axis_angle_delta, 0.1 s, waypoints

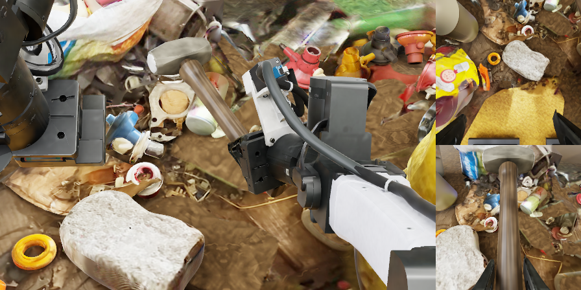R 420 -112 218, 78 40 -49, 44 -90 -3, 30. L 276 113 348, 48 -1 -88, 0 -100 1, 92. Camera -125 -2 735, 72 -10 -69, -7 -100 6

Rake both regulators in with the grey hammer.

right position: 4.6 -3.7 0.4; rotation: -0.03 -0.07 -1.00 12.9; gripper: 0.0
left position: 0.0 0.0 0.0
